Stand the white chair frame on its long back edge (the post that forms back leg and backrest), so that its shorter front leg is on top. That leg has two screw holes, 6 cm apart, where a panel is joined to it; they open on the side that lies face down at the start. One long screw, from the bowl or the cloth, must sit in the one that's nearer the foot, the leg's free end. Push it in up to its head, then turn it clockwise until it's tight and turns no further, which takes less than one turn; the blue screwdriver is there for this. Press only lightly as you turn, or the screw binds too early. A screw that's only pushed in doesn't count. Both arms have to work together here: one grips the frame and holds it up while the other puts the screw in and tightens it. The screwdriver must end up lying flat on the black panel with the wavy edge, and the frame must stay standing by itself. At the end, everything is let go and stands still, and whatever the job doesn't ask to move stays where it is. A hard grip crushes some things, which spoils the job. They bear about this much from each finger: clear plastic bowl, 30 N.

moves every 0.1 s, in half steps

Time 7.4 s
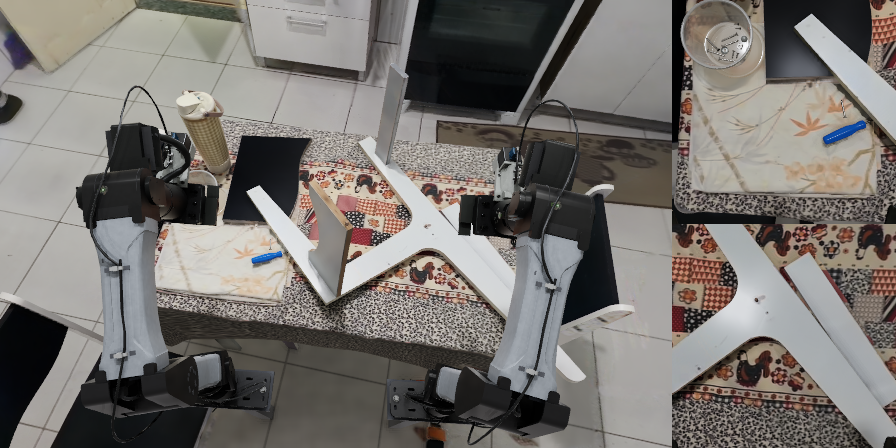C560 R571661344501587549600503493092 L435660350503587549600502492092

R483508491508494503467
R465516481516490505467
R442518469527482508484
R425512460535478511500
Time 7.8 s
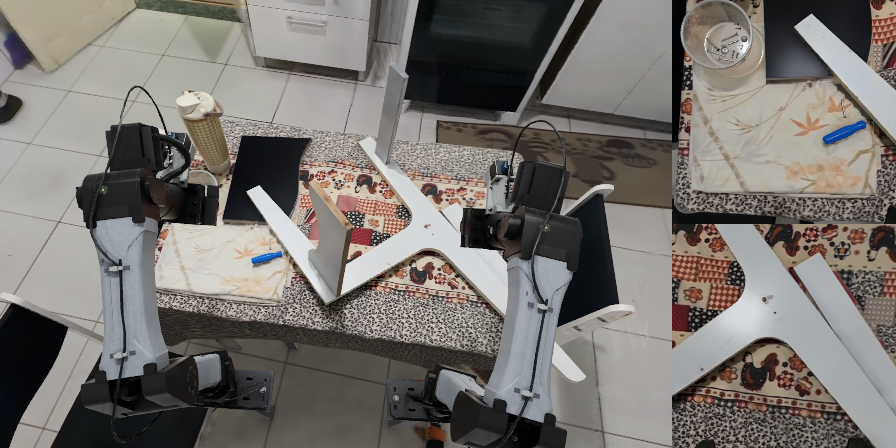C560 R567666341498584555600504497060 L435660350503587549600502492092

R431508464531478511500
R429512466529478512500
R426520470531476515500
R432518468525480514500
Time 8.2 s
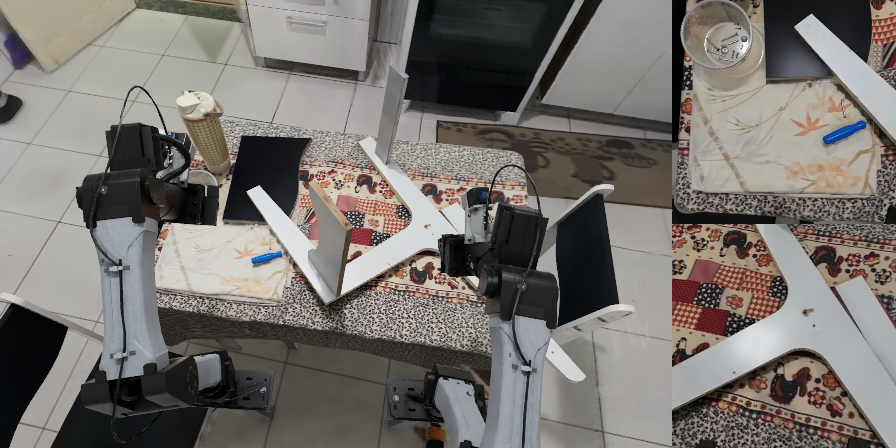C560 R556670335488573567599507510060 L435660350503587549600502492092

R431514466527480516500
R426516468529478516500
R436518469523482516500
R437518465525482516500
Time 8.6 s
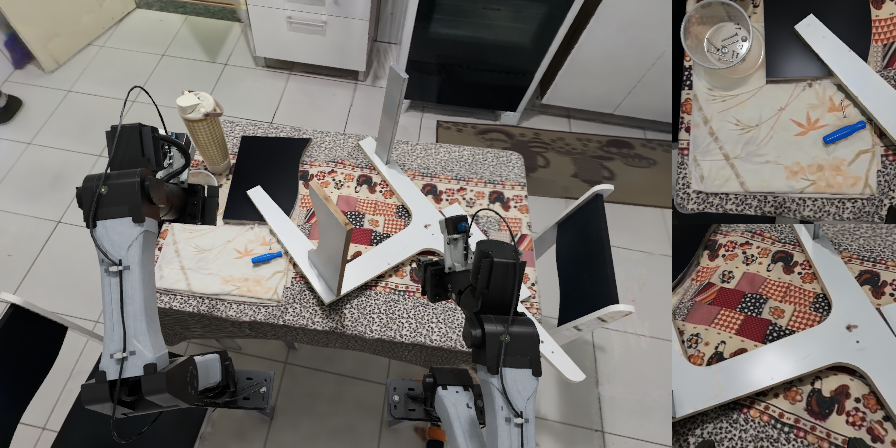C560 R546674330476560576597509524060 L435660350503587549600502492092

R433518466529482516500
R444520467523486514500
R450520468523490514500
R450522470525490514500
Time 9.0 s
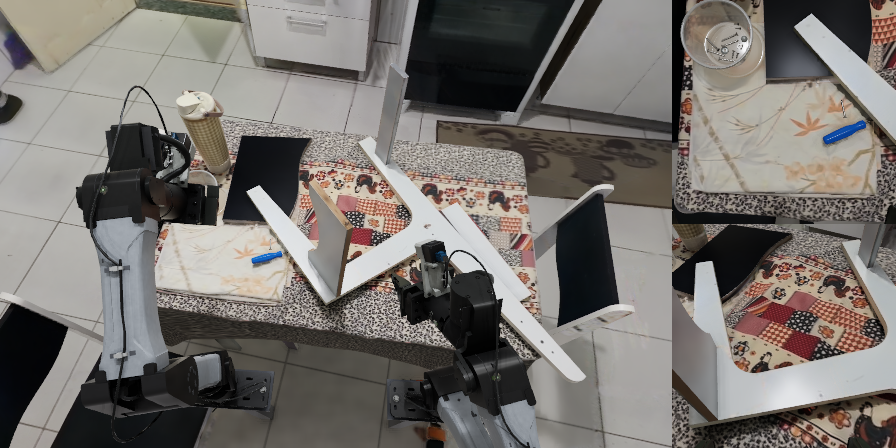C560 R533678324459546579591510541060 L435660350503587549600502492092

R460520473523494514500
R466518477523498514500
R462520477527500514500
R471516482523502512500
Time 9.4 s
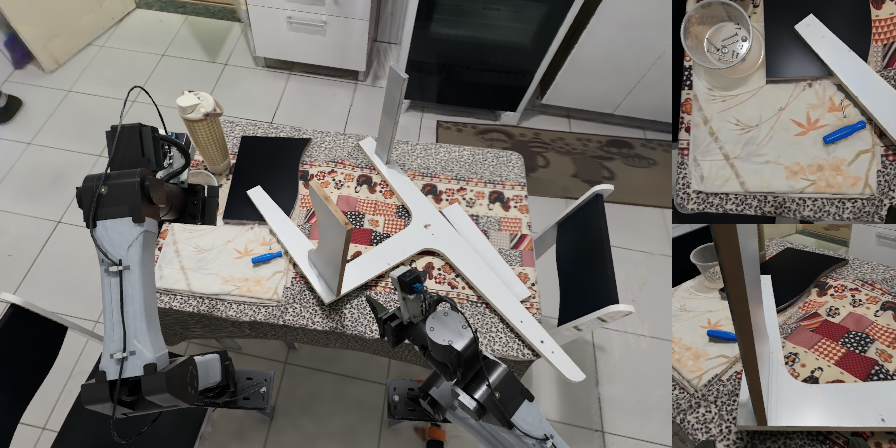C560 R521683316444533576582509557060 L435660350503587549600502492092

R481516492523508512500
R484510501525512514500
R478514496523506512500
R488514499517508507500
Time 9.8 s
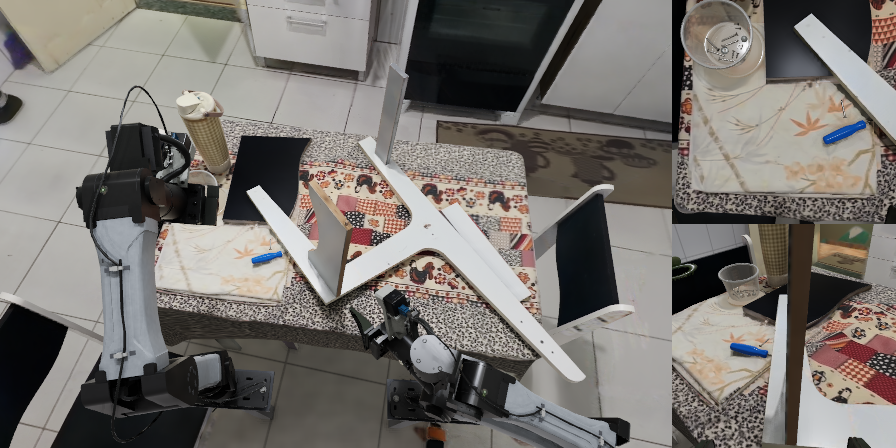C560 R514687314440520577579507560060 L435660350503587549600502492092

R495508514512510505500
R496504520508510503500
R494504522504506500500
R493510517
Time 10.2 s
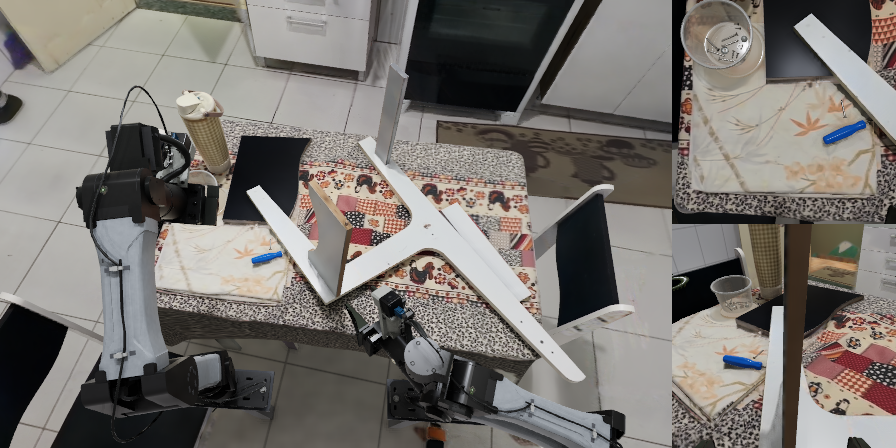C560 R513688316443515581582506557060 L435660350503587549600502492092

R491508513
R487508511
R487506511
R485506509
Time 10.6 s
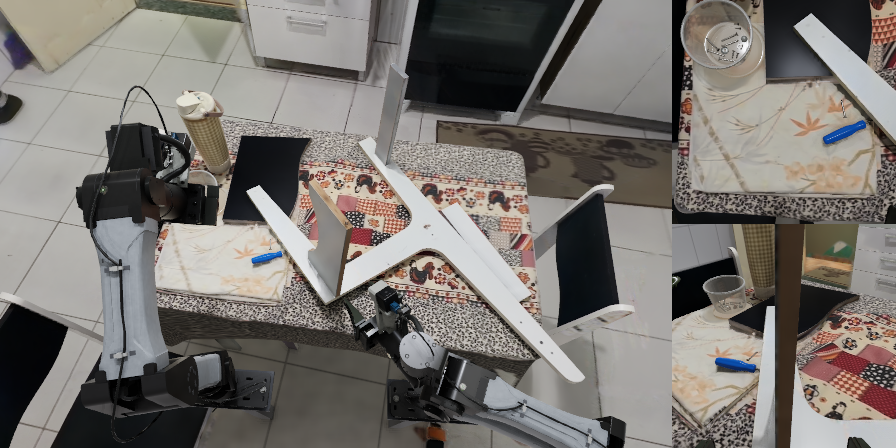C560 R512689319444515581583506556060 L435660350503587549600502492092

R488504503
R492502499
hold
R498496500
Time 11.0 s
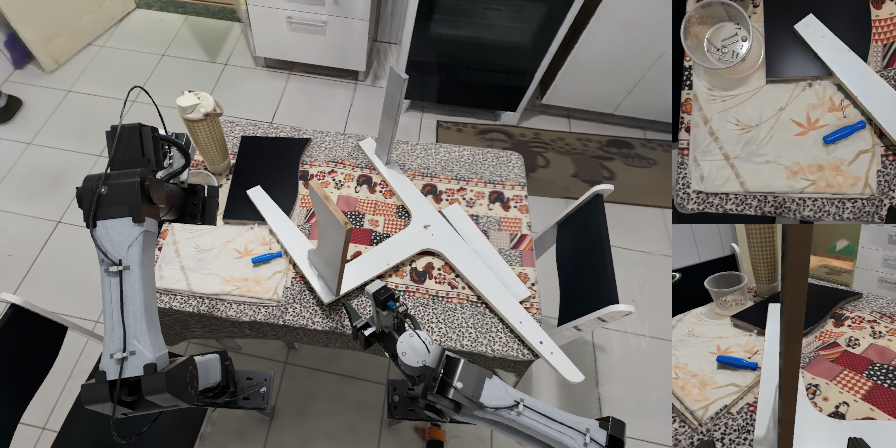C560 R511690319443516581582505557060 L435660350503587549600502492092

R498496500
R498496500
R498496500
hold
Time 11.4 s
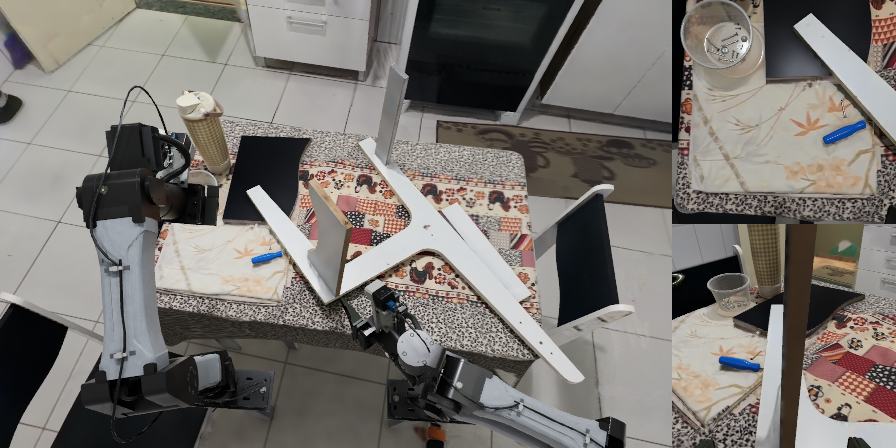C560 R510690319442516580582506557060 L435660350503587549600502492092

hold
hold
R484500527
R472498548500500502500
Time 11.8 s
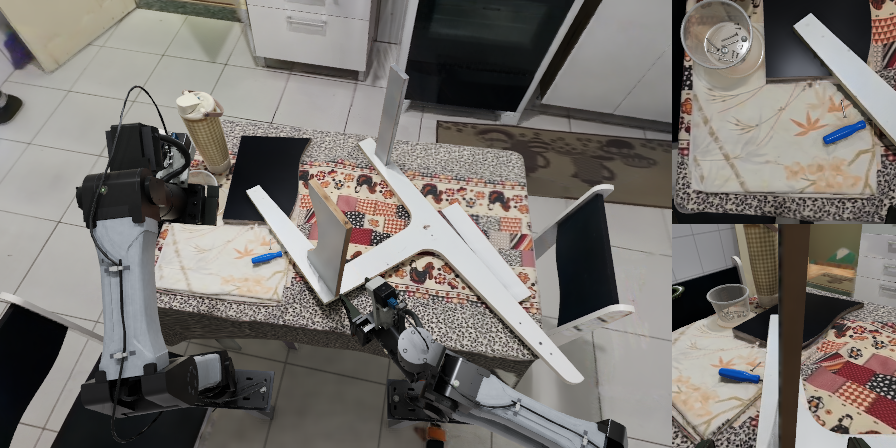C560 R510687322444512582583507556060 L435660350503587549600502492092

R470514544
R465516533494492496500
R465502529498492500500
R467500529
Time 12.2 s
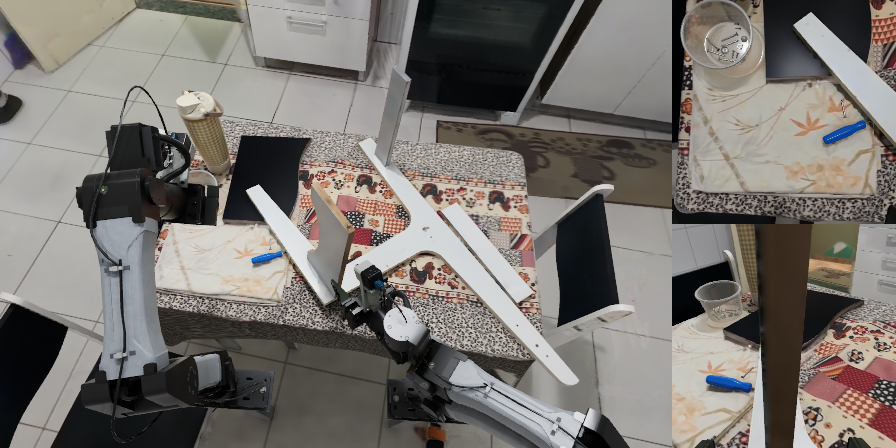C560 R505691329444516581583507556060 L435660350503587549600502492092

R476494520
R478480518
R478472518503498506500
R478466518505498506500
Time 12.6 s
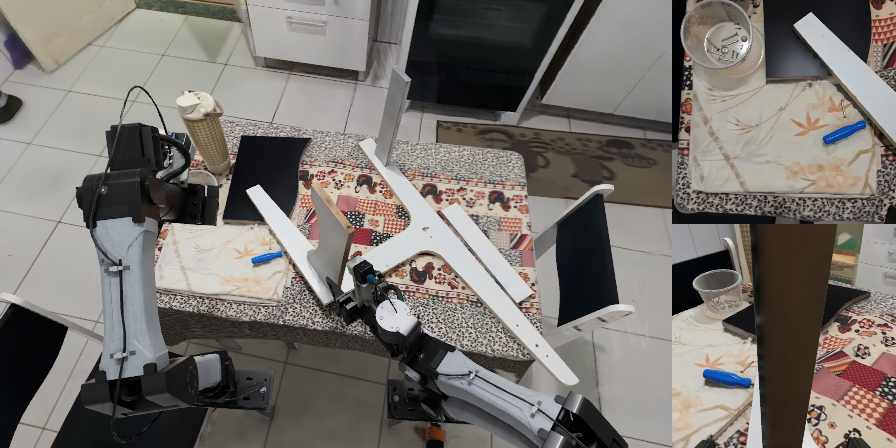C560 R503694332443518580582506557060 L435660350503587549600502492092

R480466518505498506500
R482468519504500504500
R480464518505500506500
R480462520505500506500
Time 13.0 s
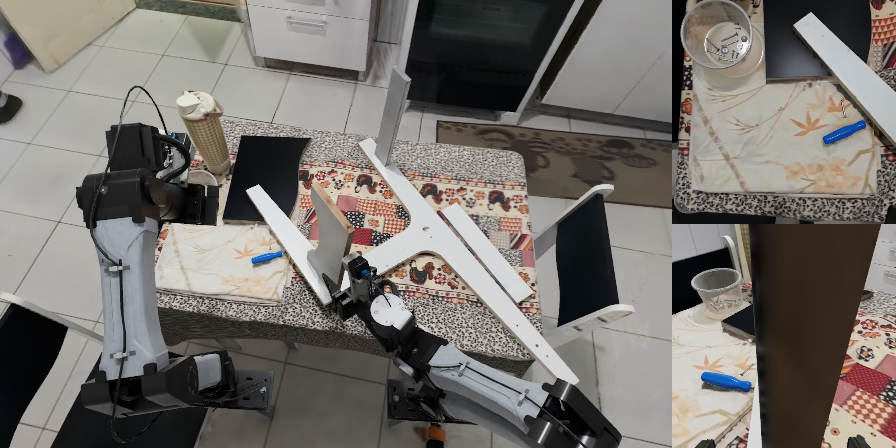C560 R501694334443519580582506557060 L435660350503587549600502492092

R487466517505500506500
R489466511503500506500
R489466507505498506500
R489466507505498506500
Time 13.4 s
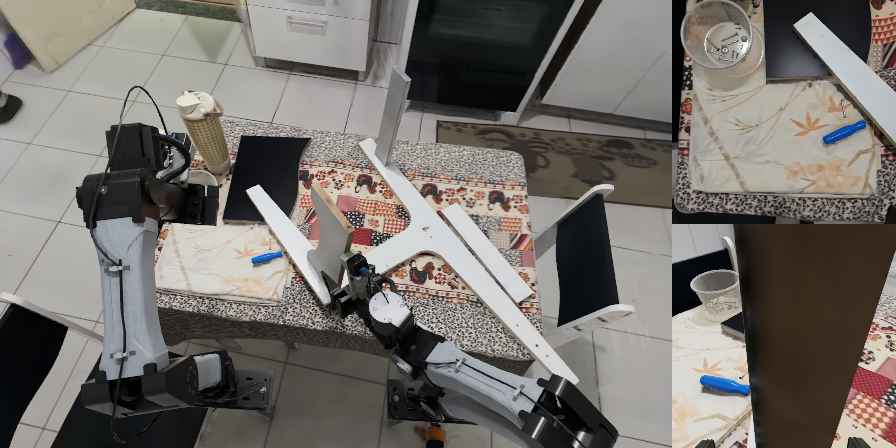C560 R500694335443519580582506557060 L435660350503587549600502492092

R492468505503500506500
R492468505503500506500
R494472505
R496478504
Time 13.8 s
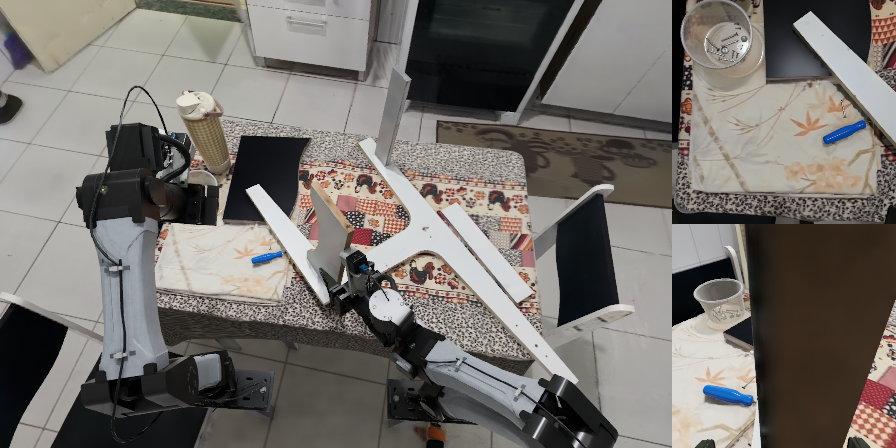C560 R500691336443517580582507557060 L435660350503587549600502492092

R498488502
R498496500
hold
hold
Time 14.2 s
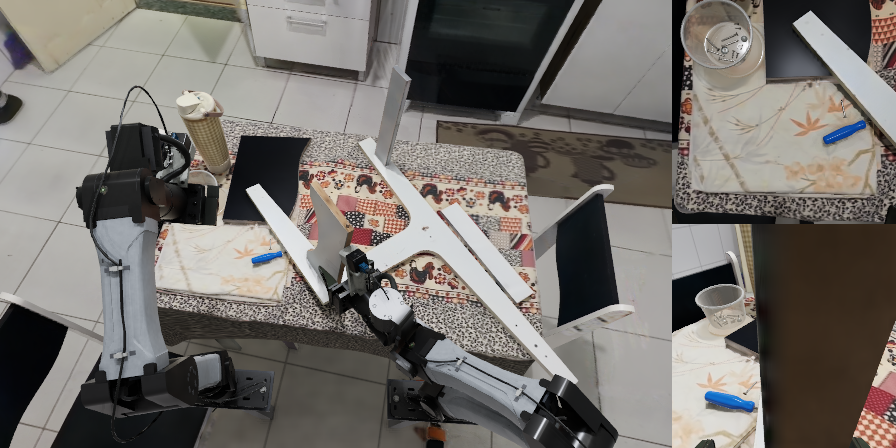C560 R499690336443516580582507557060 L435660350503587549600502492092

hold
hold
R500502500500500500460 L500500500500500500460
R502502500500500500460 L500500500500500500460
R502502500500500500460 L500500500500500500460
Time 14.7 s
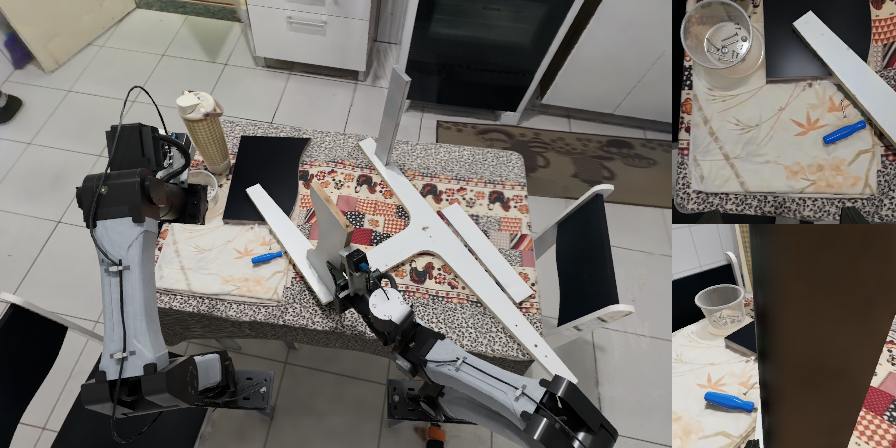C560 R500690336443516581582508556017 L435660350503587549600502492047

R500502498500500500479 L500500500500500500473
R498502496500498498487 L500500500500500500485
R498502498502498496487
R498500498502498496487
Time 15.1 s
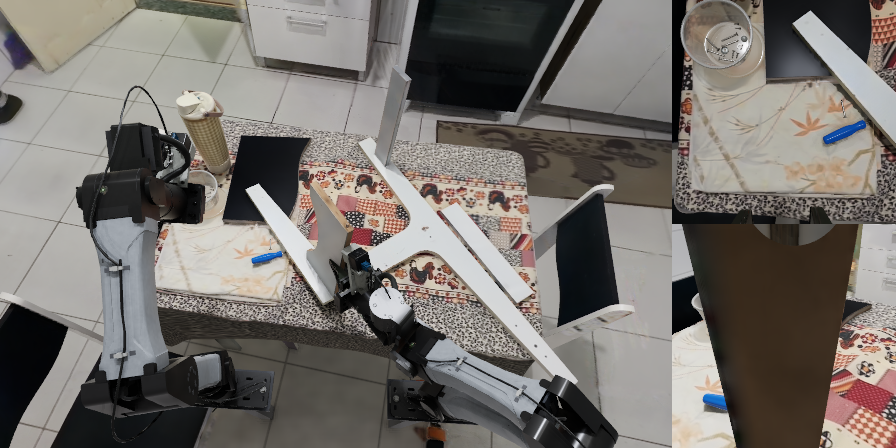C560 R500690337444516581583509556013 L435660350503587549600502492026

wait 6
R508476505498498504490
R517450509493498509490
R523424516490498519490
R526406522490500529490
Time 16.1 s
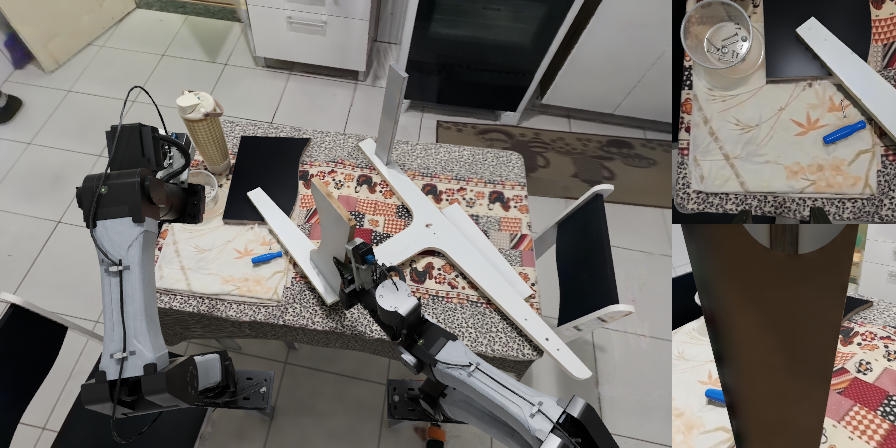C560 R502686337442520579581510558013 L435660350503587549600502492026

R528394524489502537490
R520406520491504535490
R523402518491504537490
R526394520491504539490
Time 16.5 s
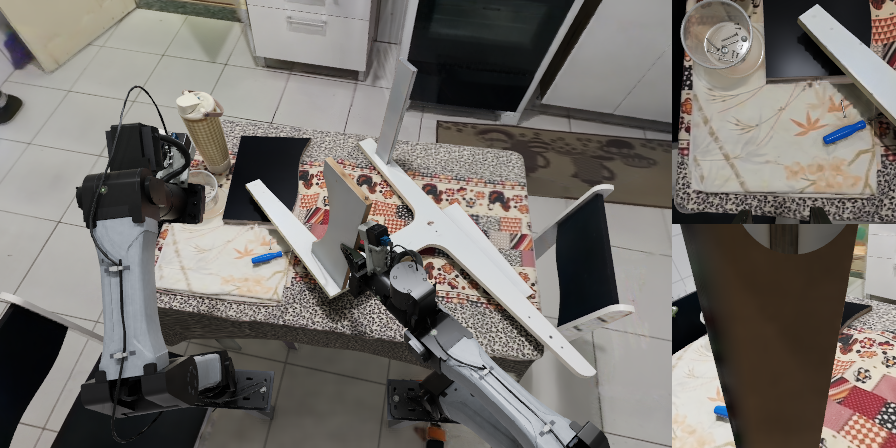C560 R506677340440520578580519557013 L435660350503587549600502492026

R534380523489504541490
R525396516493504540490
R527396516493504540490
R535392519493504538490
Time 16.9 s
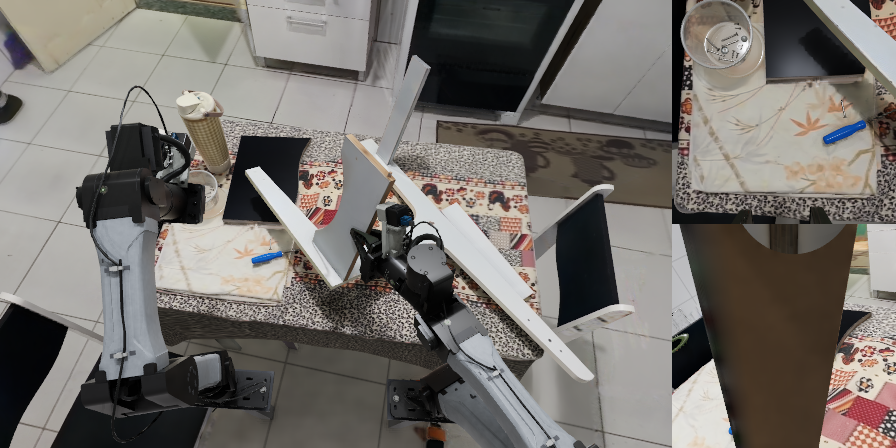C560 R511667343440519577578532553013 L435660350503587549600502492026

R540378521491502539490
R529398516495502536490
R531398517497500536490
R539394519495500536490
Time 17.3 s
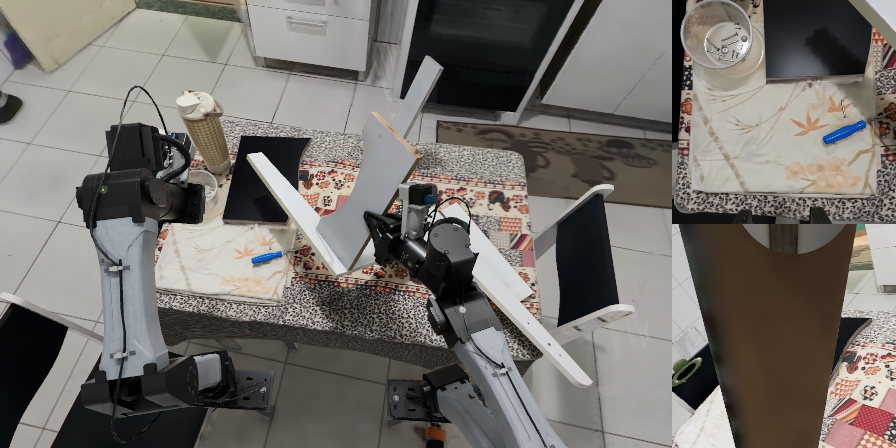C560 R517658347439518577575544549013 L435660350503587549600502492026

R544380522493500538490
R531396513497500534490
R533398513497500536490
R539392515495500538490
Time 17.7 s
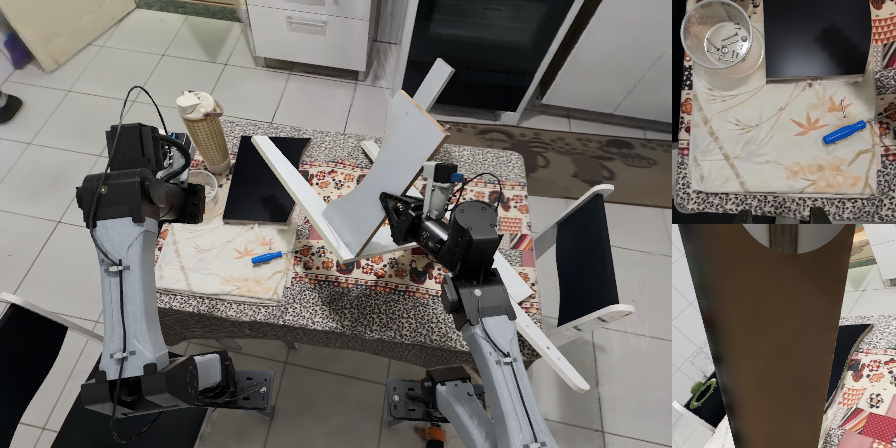C560 R524650352439516578570556544013 L435660350503587549600502492026

R543384518493498542490
R547382520490498545490 L512520499504498500500
R549384518490498547490 L522540500510496499500
R535396509492496544490 L523540494508494499500
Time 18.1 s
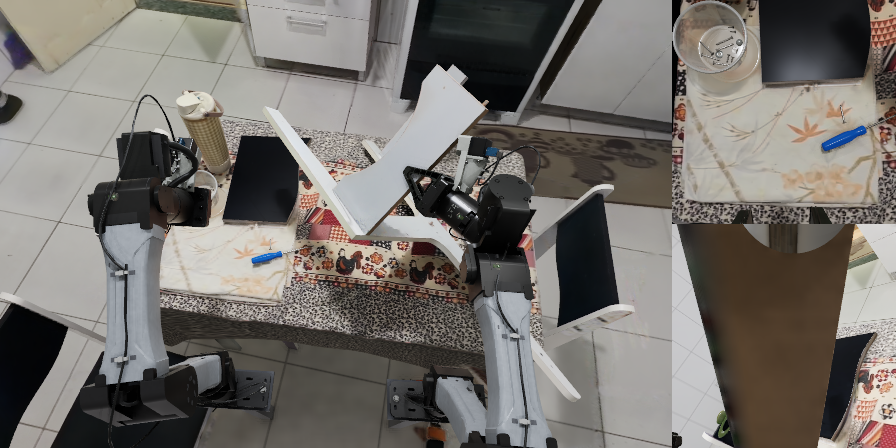C560 R534642359440513579562571535013 L437665351503586551600502491026

R528404502495494542490 L527544490512490499500
R526408500493492542490 L533552495518488499500
R528406504492490544490 L539566489516486497500
R530412504492490546490 L537570487514482497500
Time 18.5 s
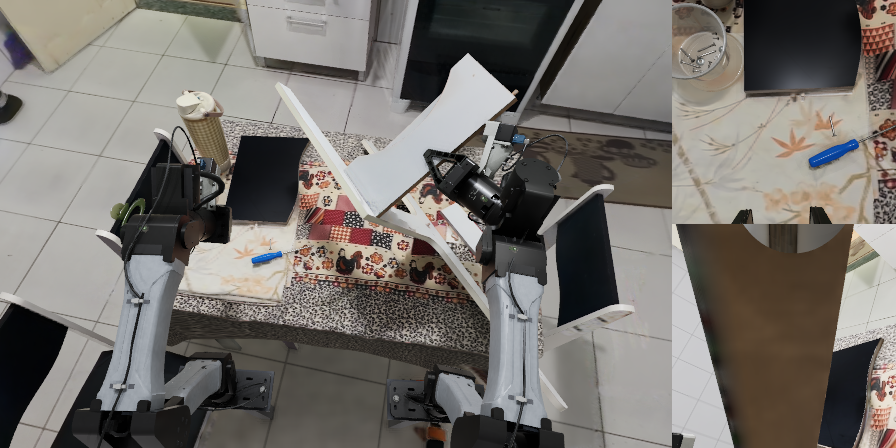C560 R542637364442510581552581527013 L444675350502581559600503492026

R528418502490488545490 L533570491516480497500
R528420500490488545490 L531572492516480497500
R532426501490488545490 L527572492516478497500
R534434503490488545490 L527572494518478499500
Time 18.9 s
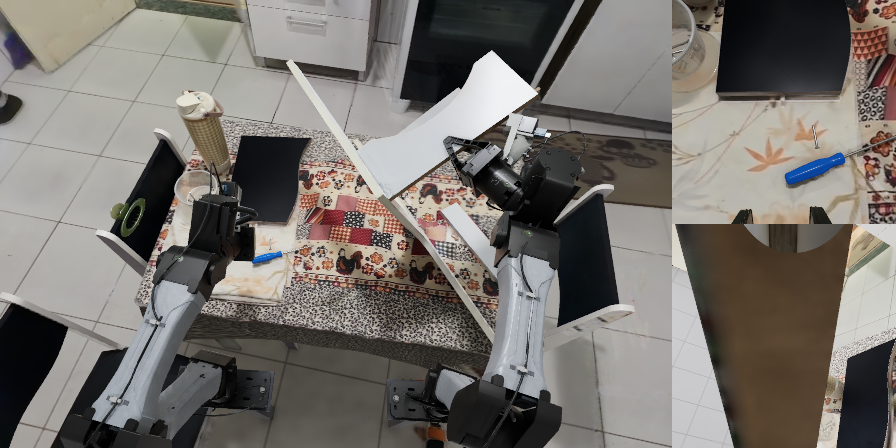C560 R551635369441506581537591520013 L452688350501574567600502496026

R536436503488488543490 L525570494518478499500
R544444506488490543490 L523570494518478499500
R550450508486490543490 L522570496520476500500
R553454512486492543490 L522568496520476498500
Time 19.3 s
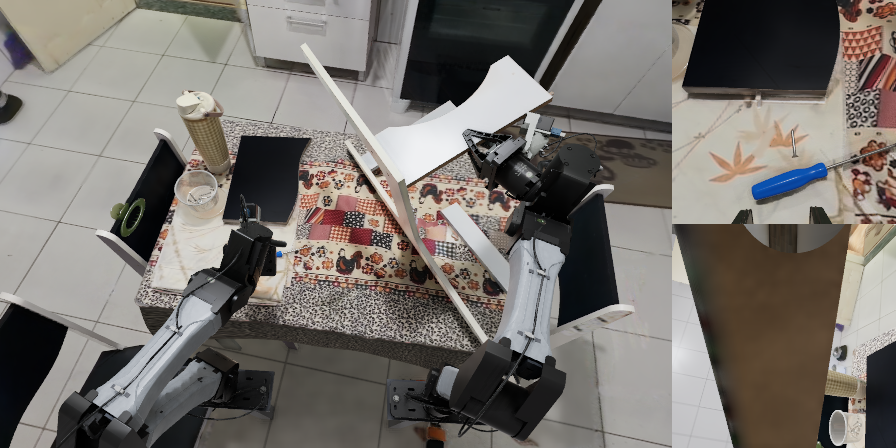C560 R560637375440501580521597514013 L460700349498567574600502501026

R557458513487492541490 L512568503516478499500
R555460515487494541490 L501566512512478501500
R549458510485494537490 L497560514508482503500
R540454507485496533490 L497550510506486502500
